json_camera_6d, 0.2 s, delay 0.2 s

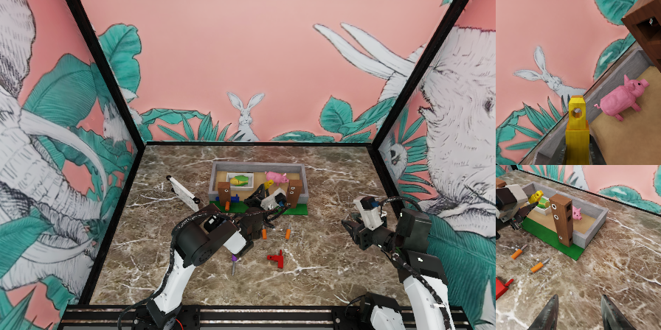R 316 171 757, -45 -25 86, 86 -39 33, 42. L 59 86 916, 24 -76 61, 68 58 45, 18. Camera 884, 1 -64 -77
{"right": {"position": [0.316, 0.171, 0.757], "rotation": [-0.256, -0.885, -0.388, 0.856, -0.395, 0.335], "gripper": 0.042}, "left": {"position": [0.059, 0.086, 0.916], "rotation": [0.694, -0.303, -0.654, 0.679, 0.577, 0.454], "gripper": 0.018}}

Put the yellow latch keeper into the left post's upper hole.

{"right": {"position": [0.316, 0.171, 0.757], "rotation": [-0.257, -0.886, -0.387, 0.856, -0.394, 0.334], "gripper": 0.043}, "left": {"position": [0.042, 0.083, 0.916], "rotation": [0.371, -0.527, -0.765, 0.918, 0.331, 0.217], "gripper": 0.005}}
